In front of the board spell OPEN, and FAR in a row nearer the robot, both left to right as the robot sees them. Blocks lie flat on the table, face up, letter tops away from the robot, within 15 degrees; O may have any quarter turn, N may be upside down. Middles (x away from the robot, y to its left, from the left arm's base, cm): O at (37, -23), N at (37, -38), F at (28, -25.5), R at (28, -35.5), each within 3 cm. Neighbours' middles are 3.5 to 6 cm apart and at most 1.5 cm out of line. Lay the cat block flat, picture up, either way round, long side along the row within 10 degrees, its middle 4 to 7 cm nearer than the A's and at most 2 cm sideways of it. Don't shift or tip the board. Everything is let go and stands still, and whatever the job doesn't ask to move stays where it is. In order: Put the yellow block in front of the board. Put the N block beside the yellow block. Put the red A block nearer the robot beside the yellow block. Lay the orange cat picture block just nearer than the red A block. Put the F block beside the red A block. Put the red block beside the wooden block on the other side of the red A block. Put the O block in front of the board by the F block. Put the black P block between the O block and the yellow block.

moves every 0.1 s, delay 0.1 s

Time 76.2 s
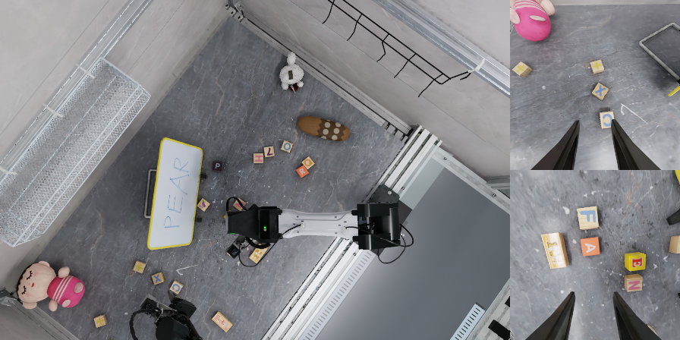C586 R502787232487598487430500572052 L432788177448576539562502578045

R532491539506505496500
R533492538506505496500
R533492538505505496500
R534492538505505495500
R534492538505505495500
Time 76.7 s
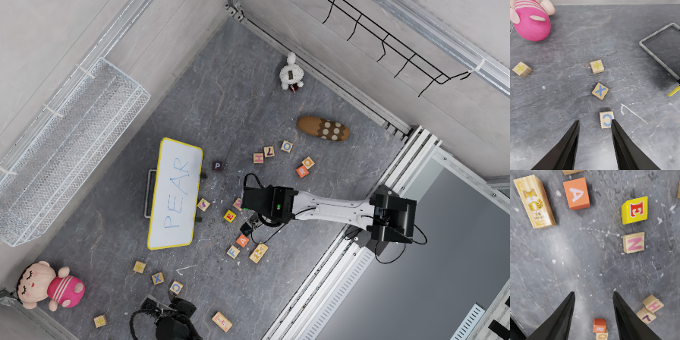C586 R513787246491599492437501577052 L432788177448576539562502578045

R535493537505504495500
R537494536505504494500
R537494536505504494500
R536494535505504494500
R528494524504502495500
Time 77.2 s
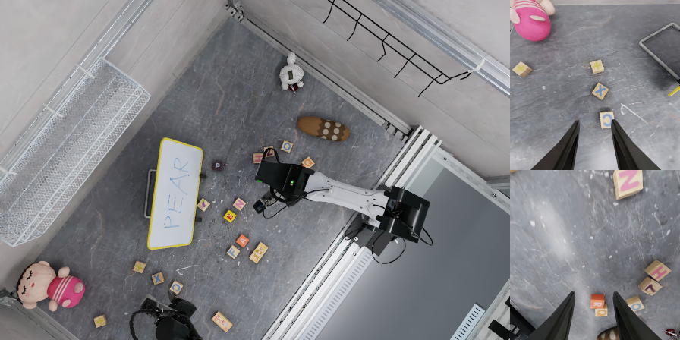C586 R524787260496600495444502583052 L432788177448576539562502578045

R525496521504501495500
R523498519504501496500
R525499520504502495500
R521497516503502496500
R515499512503500497500
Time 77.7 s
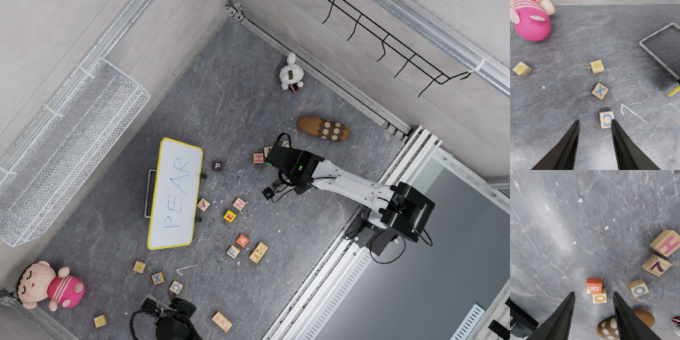C586 R531788267501600498446502584052 L432788177448576539562502578045

R513501509503500498500
R513503508503501498500
R510502509503501498500
R507500509503501499500
R505501508503501500500
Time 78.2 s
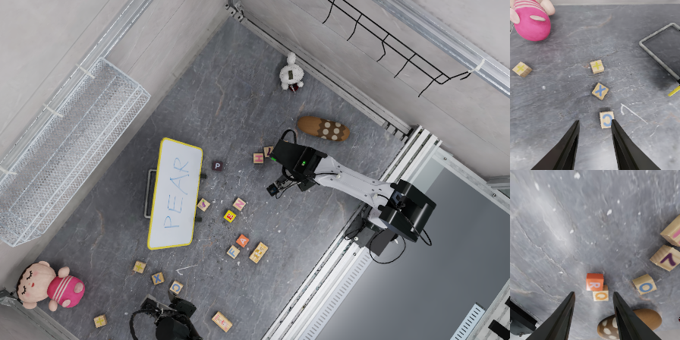C586 R534790269502600498447503584052 L432788177448576539562502578045

R505504506
R505505505
R504503505
R503501505
R504499505
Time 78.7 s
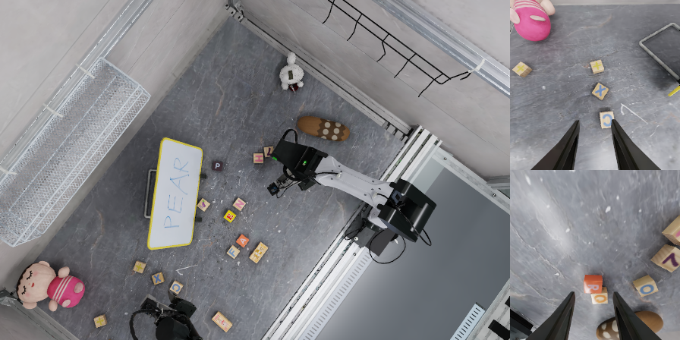C586 R534792269501600498447502584052 L432788177448576539562502578045

R505499504
R505499504
R505499504
R505499503
R504499502
R503499500
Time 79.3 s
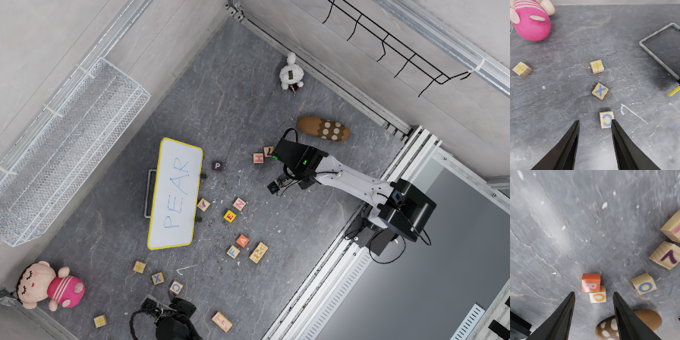C586 R534792271502600500447501585052 L432788177448576539562502578045

R502499499
R502499499
R502499499
hold
hold
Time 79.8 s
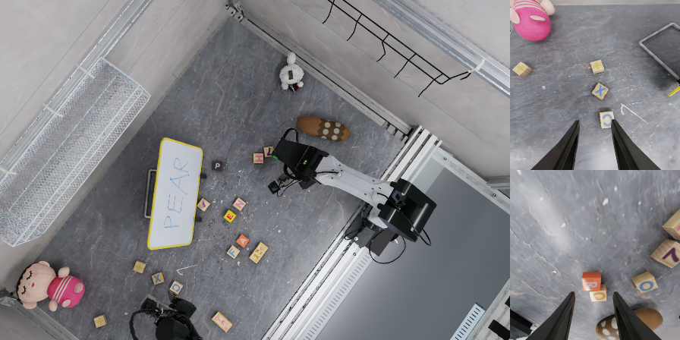C586 R535792271503600500447501585052 L432788177448576539562502578045

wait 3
R500505498
R501510496500502500500
R501510496
R497509499
R493509501502502503500
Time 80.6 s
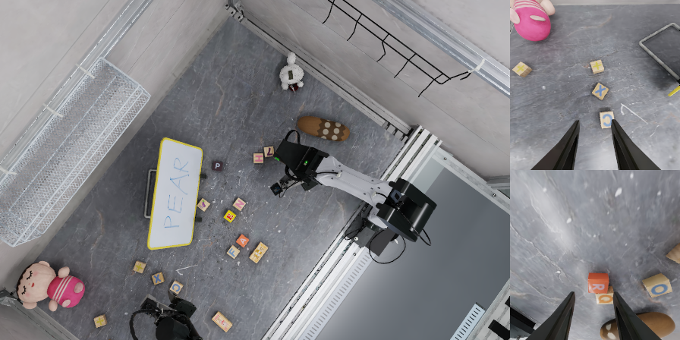C586 R537794269505600499448504585052 L432788177448576539562502578045

R493507502502502503500
R494505501
R493503501
R494503501
R495503501
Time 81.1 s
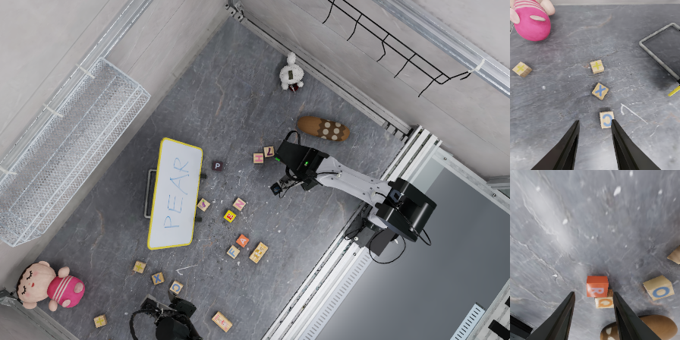C586 R537796270504600500448502585052 L432788177448576539562502578045

R495503500
R496505500
R498507500
R499510499
R499511499
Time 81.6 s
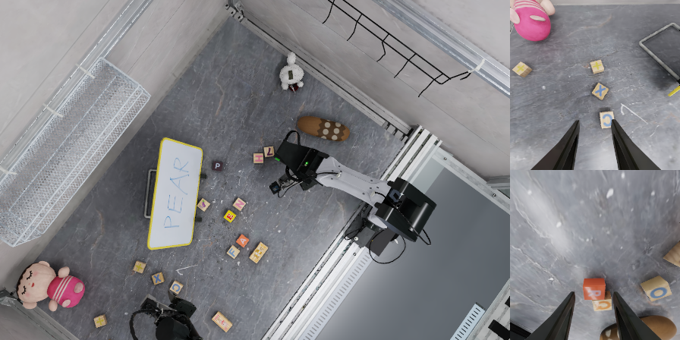C586 R536797270502600500450501587052 L432788177448576539562502578045

R499510500
R498509500
R498507500
R498505500
R499503499
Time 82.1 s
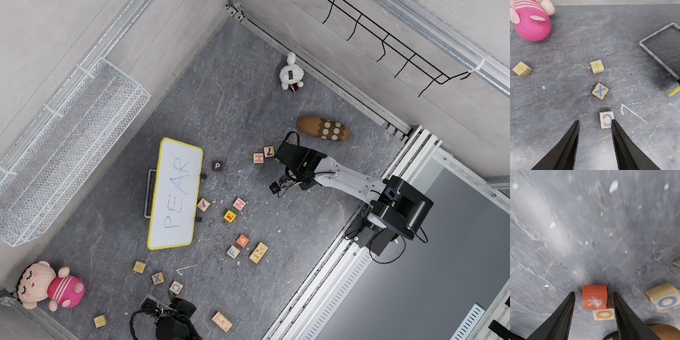C586 R536799270502600500450501587052 L432788177448576539562502578045

R499502499
R500502499
R500502499
R500502499
hold
hold
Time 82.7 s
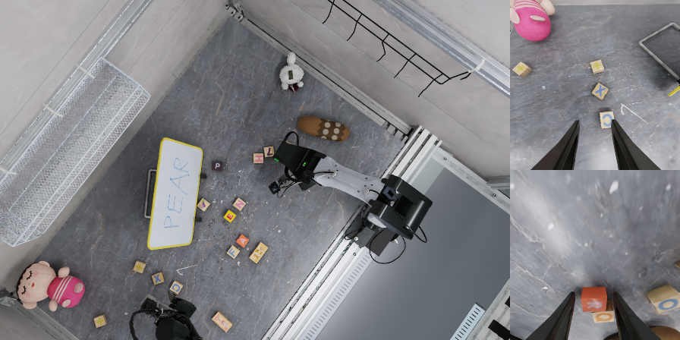C586 R536800270502600500450501586052 L432788177448576539562502578045

hold
hold
R500500500499500499460
R500500500499499499460
R500494500500499500467
R500488500500500500472
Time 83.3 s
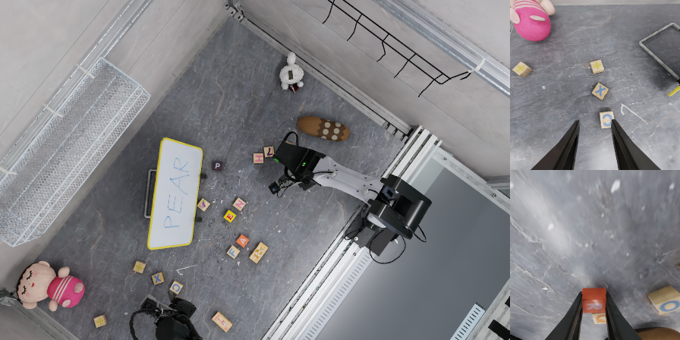C586 R536800270503600500450501586029 L432788177448576539562502578045

R500480500500500500472
R500473500500500500472
R497475502
R498480502
R500487500
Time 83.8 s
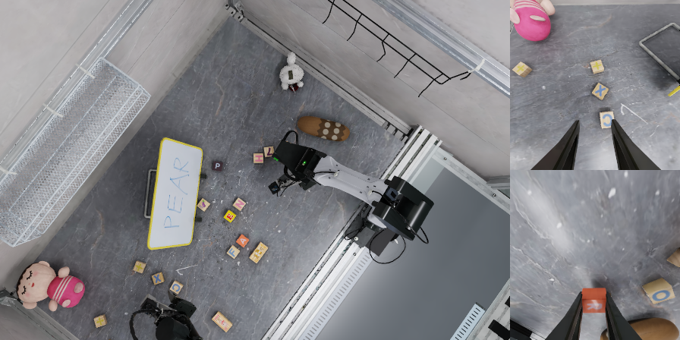C586 R536796270504600499450502586029 L432788177448576539562502578045

R500490500
R498490501
R497490502
R497490502
R497493502
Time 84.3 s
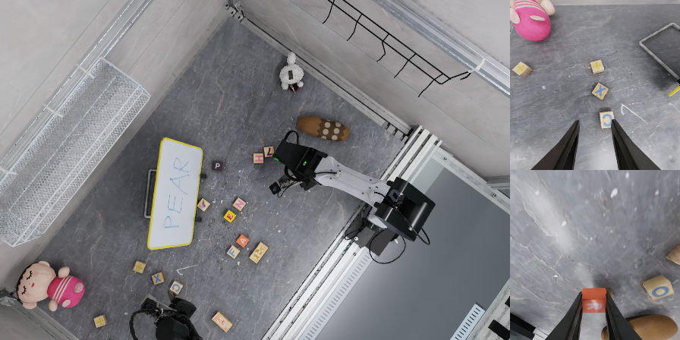C586 R536794270504600500450502586029 L432788177448576539562502578045

R499497501
hold
hold
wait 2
R496495496500499500507
R493490492500498500500
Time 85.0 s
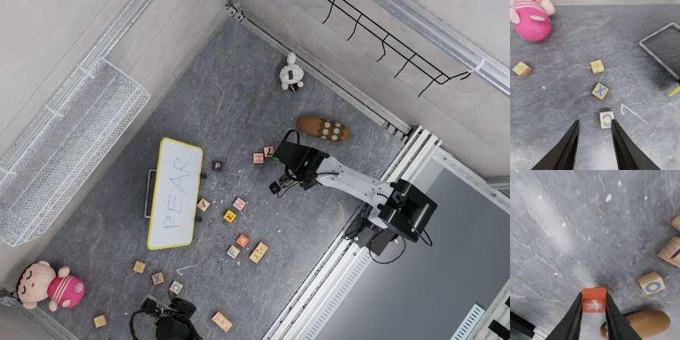C586 R536793270503600500449502586029 L432788177448576539562502578045

R485488484500496500500
R480489477500495500500
R477493472500495499500
R478498471499495499500
R478503472499496498500
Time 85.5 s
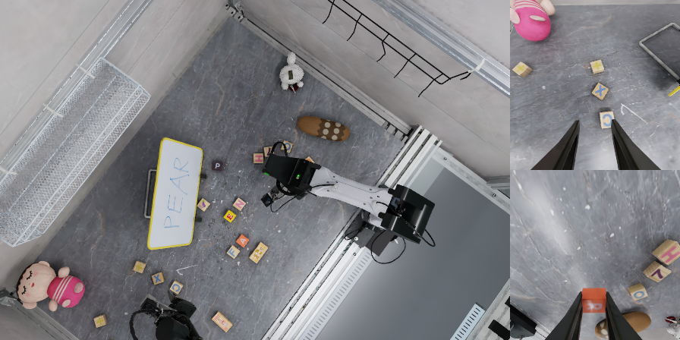C586 R528788262501600501441499581029 L432788177448576539562502578045

R479506472499497497500
R477506472499497497500
R477505473499497498500
R477504473500497498500
R477505473500496498500
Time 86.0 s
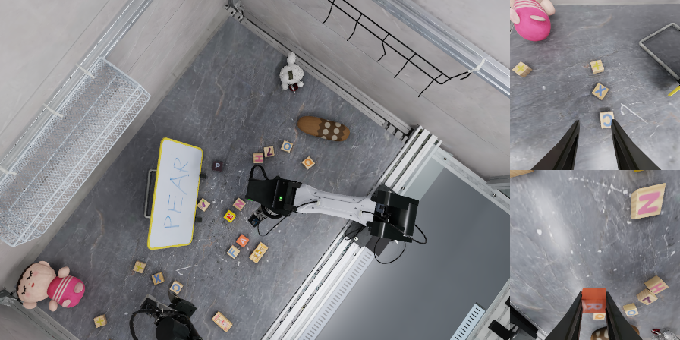C586 R516788249501600501433500574029 L432788177448576539562502578045

R477505472500496497500
R477506473500496497500
R477506473500496497500
R478506473500496497500
R478508473500495497500
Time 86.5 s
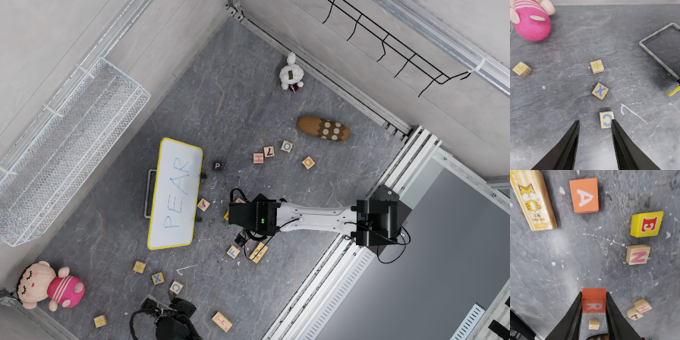C586 R506788238501600501427500568029 L432788177448576539562502578045

R479510473500495497500
R487510483500497497500
R490515486500498497500
R492518488500499497500
R490520487500498497500
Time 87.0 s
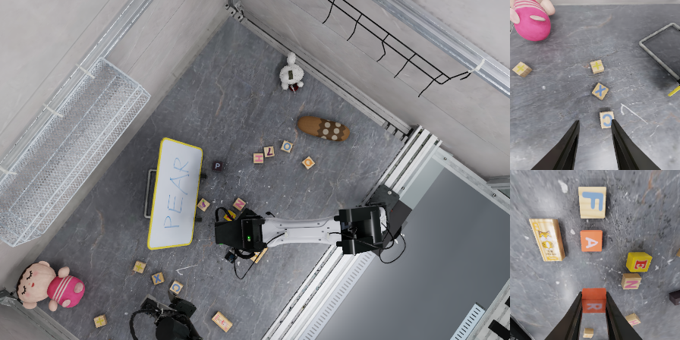C586 R498789230501600501422500563029 L432788177448576539562502578045

R492517489
R494517494
R496517498
R496519499
R497521499
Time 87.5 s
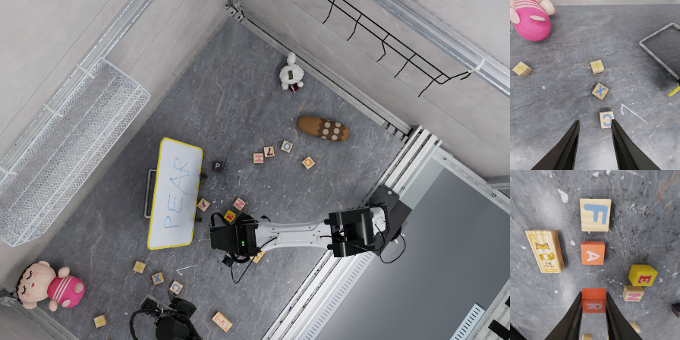C586 R496792227502600501421501561029 L432788177448576539562502578045

R500522499
R502523499
R503523500
R503523499
R503521499
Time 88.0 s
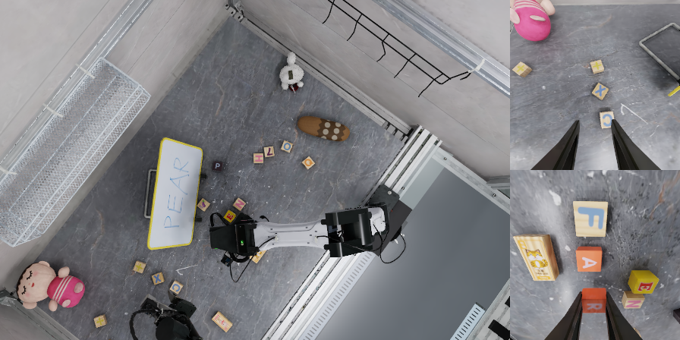C586 R495795227501600501421500561030 L432788177448576539562502578045

R503518500
R503516499
R504515499
R504515499
R504515500
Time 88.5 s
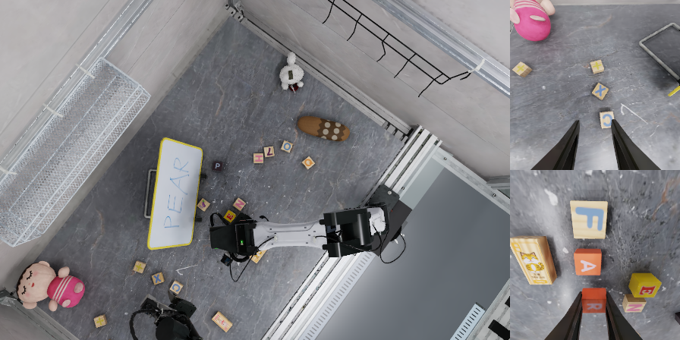C586 R495796227501600501421500561030 L432788177448576539562502578045

R504513500
R502508499
R500502499
hold
hold
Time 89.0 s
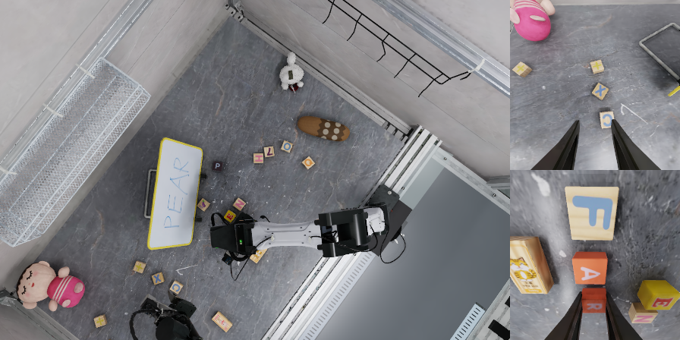C586 R496800227503600501421502562030 L432788177448576539562502578045

hold
hold
R500499500500500500517
R500499500500500500517
R500500500500500500510
hold
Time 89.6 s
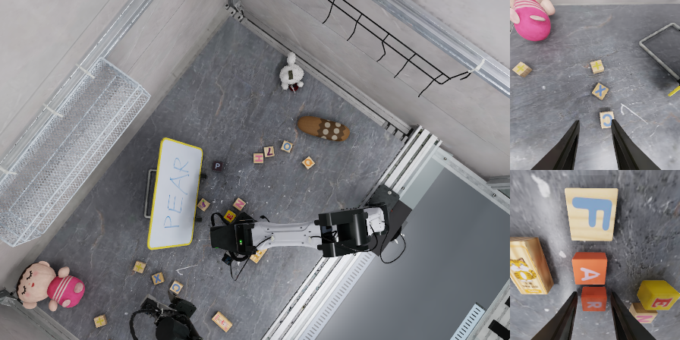C586 R496800227503600501421502562046 L432788177448576539562502578045

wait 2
R499492500500500503500
R497485499499500505500
R495475499499500508500
R491464499499500511500
R493460504498500511500
R498462510498499509500
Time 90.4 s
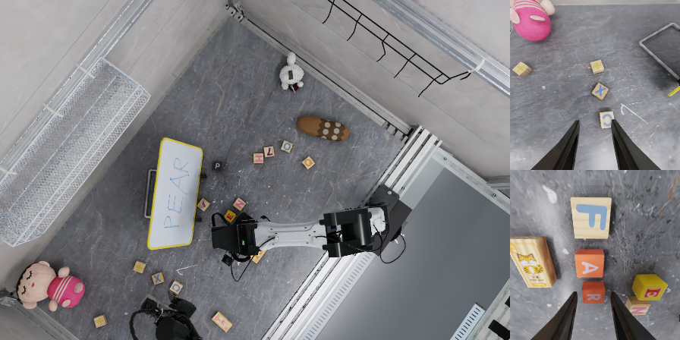C586 R495796227499600501421499562046 L432788177448576539562502578045

R506472521497498506506
R514480530497496503506
R519486538496495502500
R518488538496493502500
R518489535496492503500
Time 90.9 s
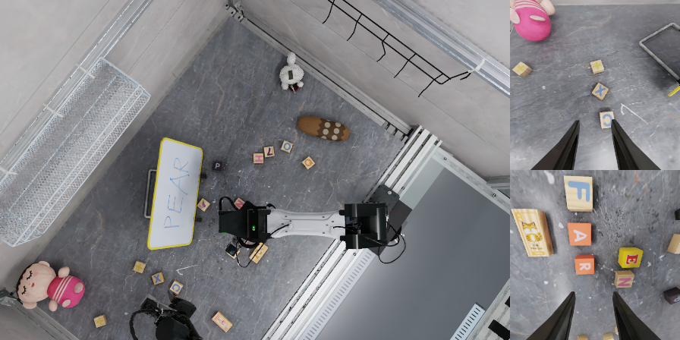C586 R499789238494600498421497562051 L432788177448576539562502578045

R516490534495491504500
R517491533495490504500
R515491534495490504500
R515491533496490504500
R516490532496490504500
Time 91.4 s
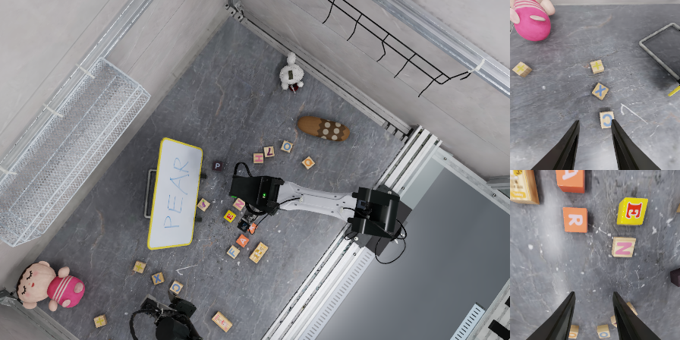C586 R505789252494600493419499558051 L432788177448576539562502578045

R519490532495490504500
R520490532495490504500
R520491532495490503500
R520492531495490503500
R520492530495489502500
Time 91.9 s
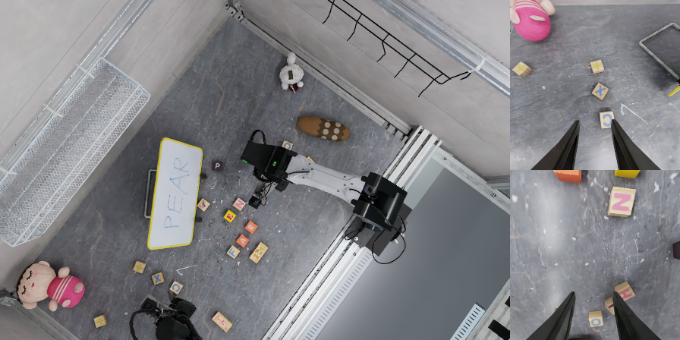C586 R513789269493599488415500553051 L432788177448576539562502578045

R518492532495490502500
R517493533495490502500
R517495532494490502500
R513496520495491501500
R512497516495491501500
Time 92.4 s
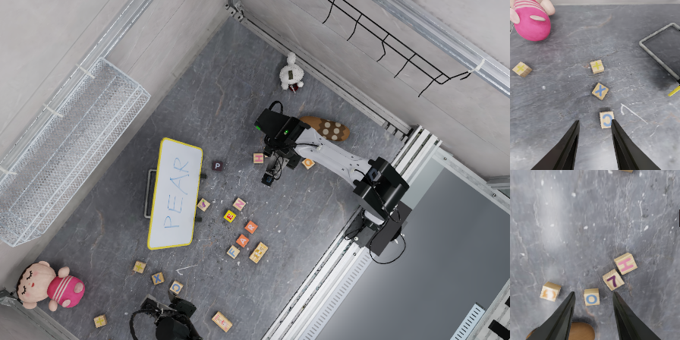C586 R519788282492598484412501548051 L432788177448576539562502578045

R511498514495492501500
R511498516495493501500
R510498514496495501500
R508499509496496501500
R507500506496496501500
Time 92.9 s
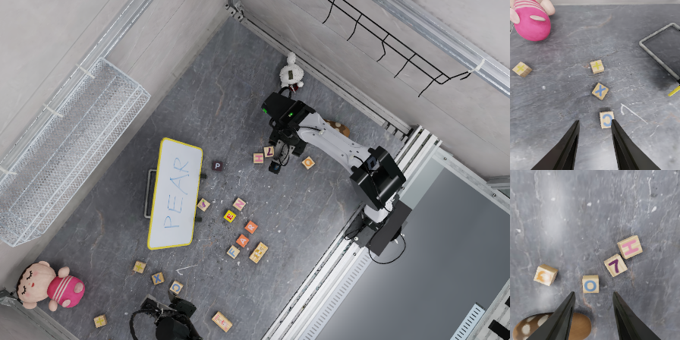C586 R523789289493598481410501543051 L432788177448576539562502578045

R507501506496497500500
R506501507497497500500
R505500505497497500500
R504501502497498501500
R503503501
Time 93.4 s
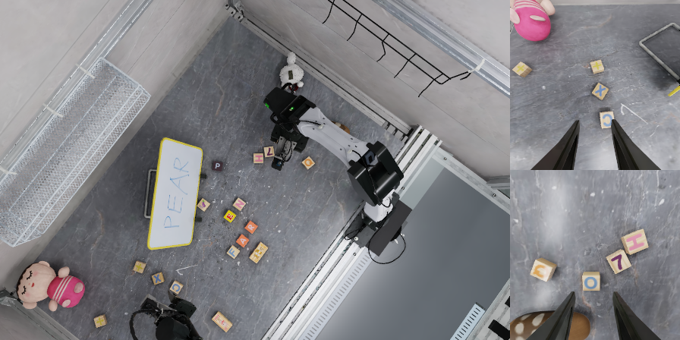C586 R524791291493598479409502541051 L432788177448576539562502578045

R503504500
R503504500
R503503500
R503503499
R503502499
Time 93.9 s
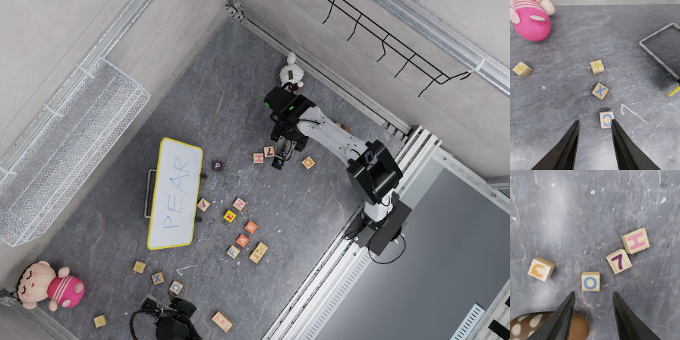C586 R524791292493597479408502540051 L432788177448576539562502578045

R503502499
R502501499
R502500498
R501500498
R501500498
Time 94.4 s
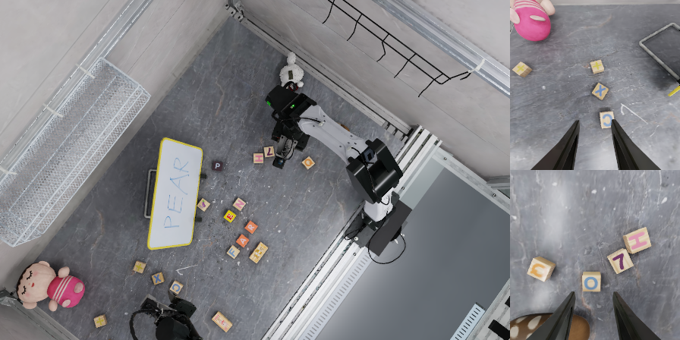C586 R524792292492597477408502540051 L432788177448576539562502578045

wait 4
R502505497
R502511495
R501517497
R497520501
R493518505503500502500
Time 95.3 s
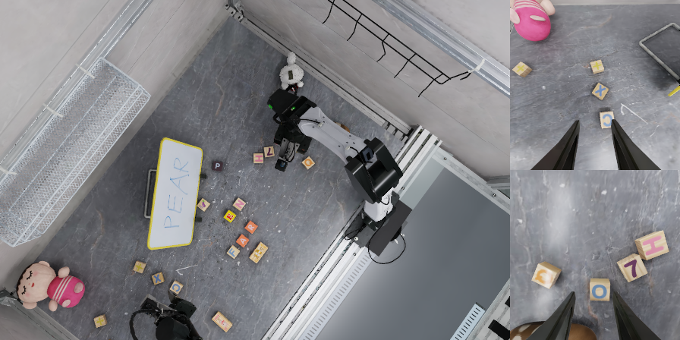C586 R527796290495597474408505539051 L432788177448576539562502578045

R493515505503500502500
R492508506504500502500
R493504505504500502500
R494502505503500502500
R495501504503500501500
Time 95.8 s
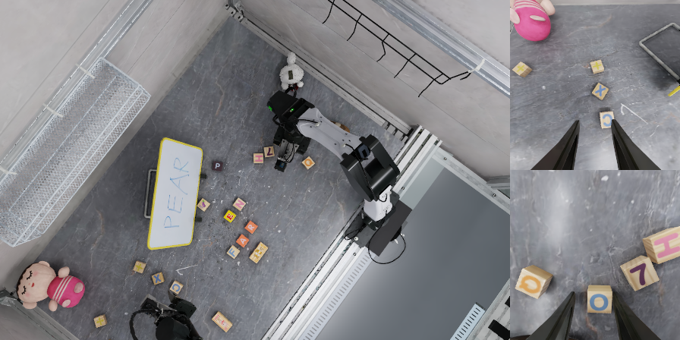C586 R526800290494597475408504540051 L432788177448576539562502578045

R495501504
R495501503
R497500504502501501460
R498500503502501501460
R499500502501500500468
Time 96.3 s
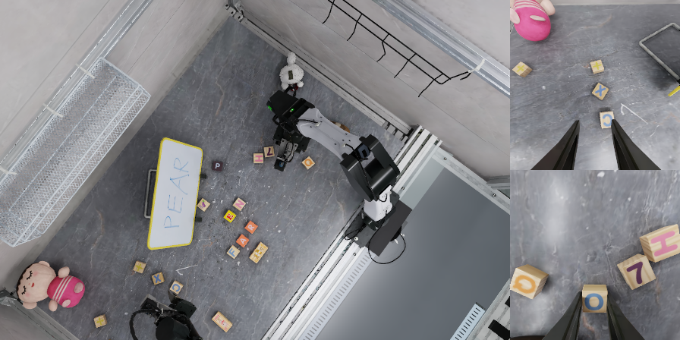C586 R525800291493597477408503540029 L432788177448576539562502578045

R499500501501500500472
R499500501501500500472
R499500501501500500472
R499495501
R499489501
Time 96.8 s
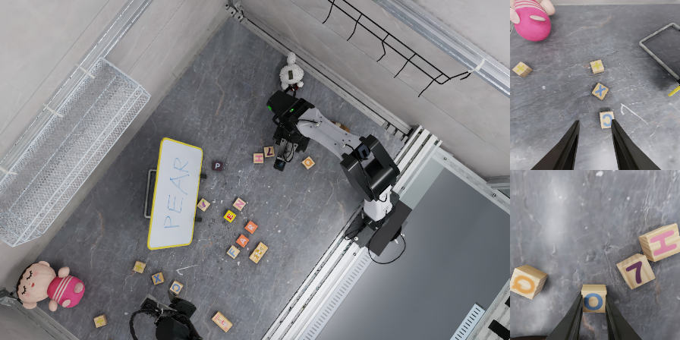C586 R525800291493597477408503540029 L432788177448576539562502578045

R500481501
R499473501
R500474501
R500478500
R502483498
R502485499
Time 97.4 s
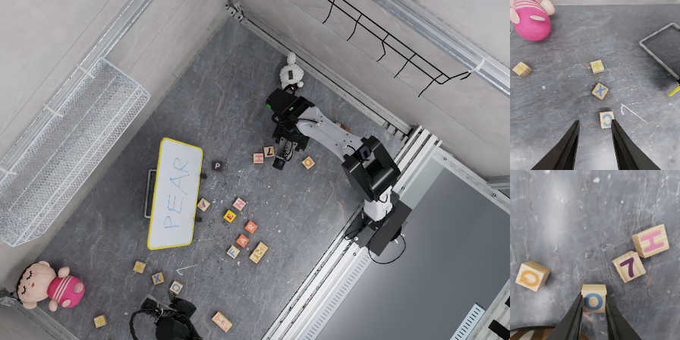C586 R525797291493597477408503540029 L432788177448576539562502578045

R501485499
R500485500
R500486500
R499491501
R500496500
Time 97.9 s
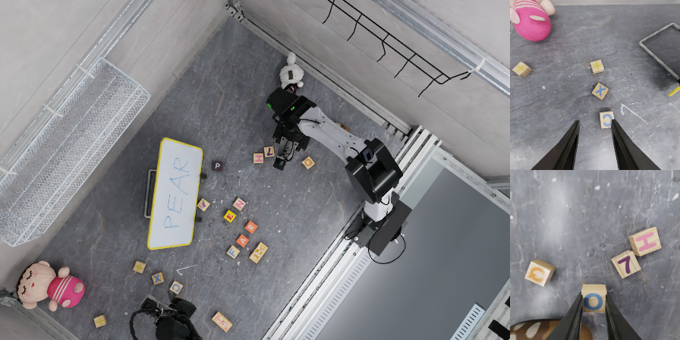C586 R525793291492597478408502540029 L432788177448576539562502578045

hold
hold
hold
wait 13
R496497496500501500507
R493492491
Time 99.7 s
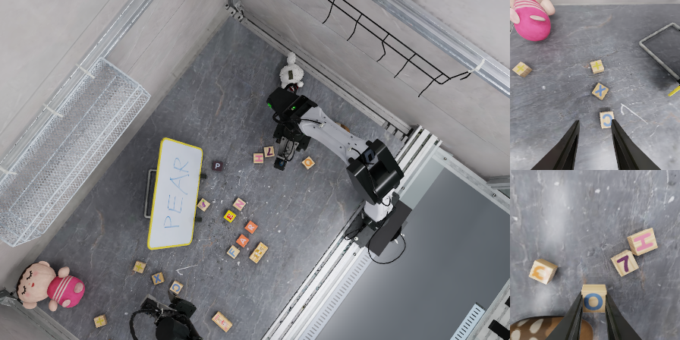C586 R525793291493597477408502540029 L432788177448576539562502578045

R485490481500502500500
R479488473500503500500
R476489468500504500500
R475489468500506501500
R475489469500507502500
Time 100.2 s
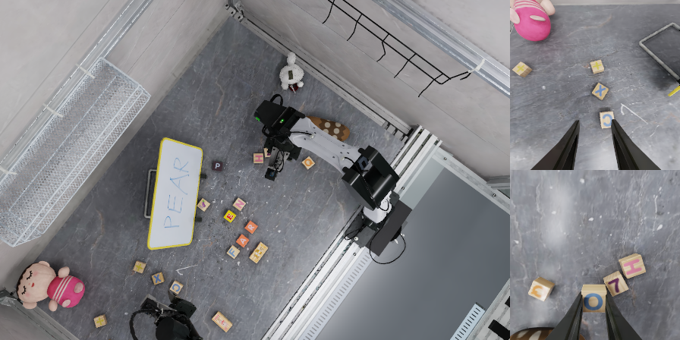C586 R518792283495597477408504539029 L432788177448576539562502578045

R474491469500508502500
R473492469500508503500
R472492468500508503500
R471492469500508504500
R470491469500508504500
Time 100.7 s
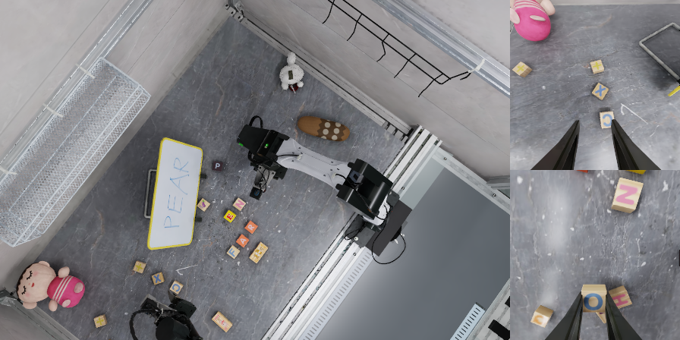C586 R509792270496597478410506543029 L432788177448576539562502578045

R468491470500508504500
R467492470499508504500
R468495470499508503500
R471499470498508502500
R472502469498508501500
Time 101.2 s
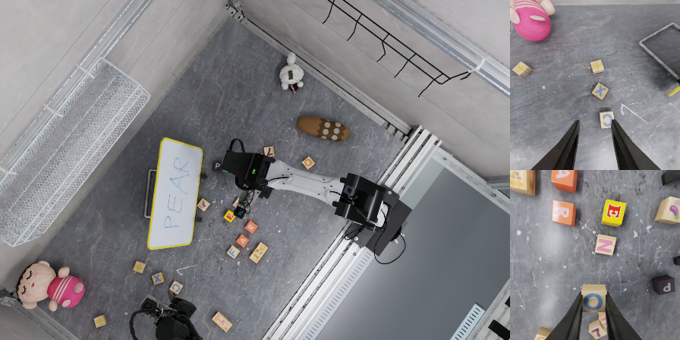C586 R497789257492598480412502547029 L432788177448576539562502578045

R472503469498508501500
R470502469499508501500
R470501470499507501500
R470501471499507501500
R471502471499507500500
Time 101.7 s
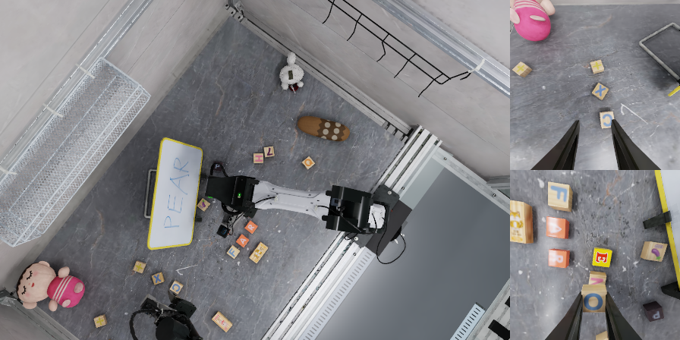C586 R487789243490597479414502551029 L432788177448576539562502578045

R473503471500508500500
R474503470500507499500
R476503470500507499500
R475503471500507499500
R477505472500507498500
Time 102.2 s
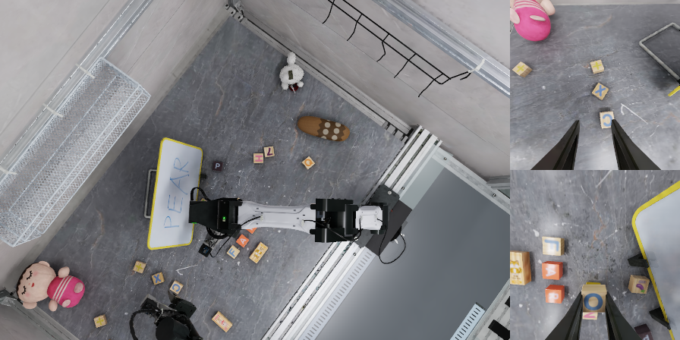C586 R475789230487597479416501555029 L432788177448576539562502578045

R477507472500507498500
R486507482500506498500
R489511485500506498500
R491513488500505498500
R487515487501504499500
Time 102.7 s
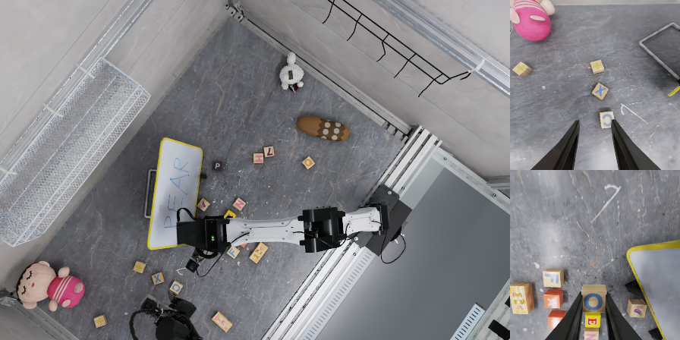C586 R468790221487597480419502559029 L432788177448576539562502578045

R490513490501503499500
R494514493
R497513497
R497514500
R498516501
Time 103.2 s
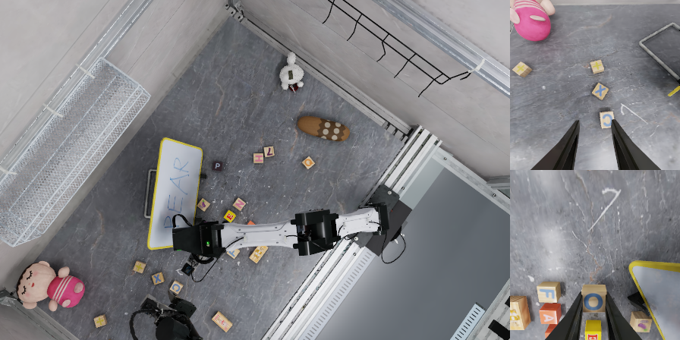C586 R465793218488597480420502560029 L432788177448576539562502578045

R498517500
R499519500
R499520500
R500520500
R499517500
